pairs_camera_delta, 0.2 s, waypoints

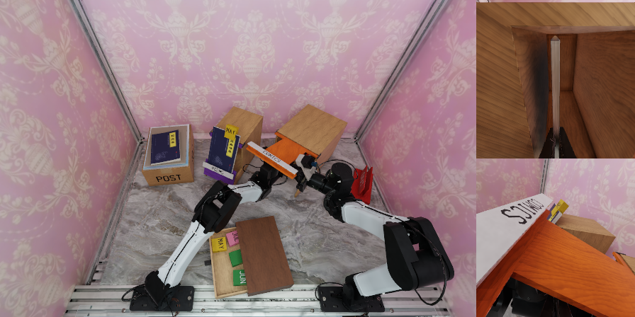R 177 29 829, -79 -42 44, 58 -75 31, 0. L 239 -22 984, 68 -57 45, -1 -62 -78, 6. Camera 885, 0 -63 -77

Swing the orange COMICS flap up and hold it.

R: position x=+0 y=+1 z=+0 rotation rx=-0.3 ry=-0.2 rz=-0.1 | L: position x=+1 y=-1 z=+3 rotation rx=+0.4 ry=+0.0 rz=+0.6 grip=+16
